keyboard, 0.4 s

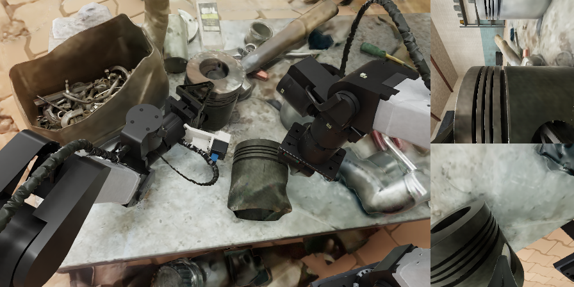R 228 527 241, 1 100 0, 85 -1 -53, 0. L 53 532 392, 64 6 77, -3 100 -5, 81. Camera 634, 12 87 48, 99 -14 0

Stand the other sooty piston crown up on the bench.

R> d16 r31 w13 i6 e5 j3 z20 L> a24 r7 s33 k1
